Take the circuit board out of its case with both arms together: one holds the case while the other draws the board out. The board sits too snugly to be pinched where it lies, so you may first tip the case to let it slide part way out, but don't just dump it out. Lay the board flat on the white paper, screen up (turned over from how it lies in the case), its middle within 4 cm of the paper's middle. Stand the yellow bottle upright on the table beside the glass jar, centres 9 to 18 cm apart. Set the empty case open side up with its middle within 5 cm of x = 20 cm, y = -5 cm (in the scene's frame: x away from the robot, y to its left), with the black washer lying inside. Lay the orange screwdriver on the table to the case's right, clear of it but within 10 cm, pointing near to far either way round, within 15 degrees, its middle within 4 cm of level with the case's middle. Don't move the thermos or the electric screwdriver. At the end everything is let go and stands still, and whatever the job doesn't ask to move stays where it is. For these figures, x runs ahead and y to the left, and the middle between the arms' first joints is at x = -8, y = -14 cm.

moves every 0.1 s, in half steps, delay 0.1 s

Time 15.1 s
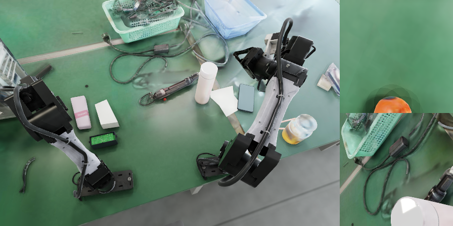C561 R555639376452544576565576497042 L378716362480595525578500562044

R446448489517468517500 L504502499500500500477
R464458491513478510500 L503502497500500500489
R476466493510486504500 L503502497500500500489
R481470495509488501500 L503504497500500500489
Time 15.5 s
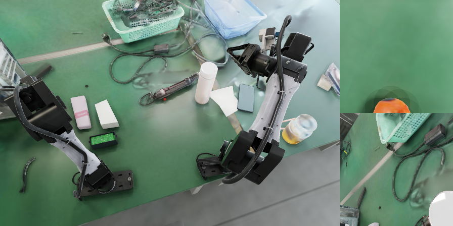C561 R550635375439535571557582509042 L378716362480594526578500562022

R483472496509490501500 L505504496
R483472496509492501500 L504504494
R488478496506494500500 L506504493
R492486497 L504504494
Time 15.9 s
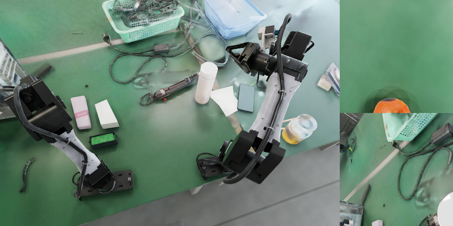C561 R548633375437533570556582512042 L377716362479594527578500562022

R495490498 L504504494
L504504494
L504502494
L504502494
